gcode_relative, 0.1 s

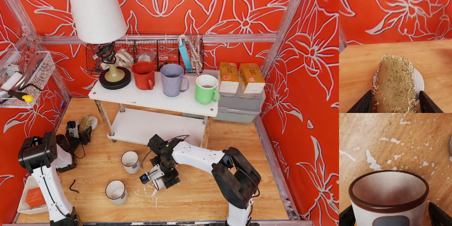R 213 -19 46, -4 23 -97, 85 52 9, 94. L 496 409 28, 98 -17 -14, -17 -99 0, 65. Camera -126 -55 882, 64 0 -76, -1 -100 -1

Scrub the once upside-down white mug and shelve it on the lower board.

T1 G91 G1 X0.2 Y0.7 Z0.1 A-2.8 B-0.9 C0.1 S94.2
T2 G91 G1 X0.0 Y0.0 Z0.0 A0.0 B0.0 C0.0 S66.0
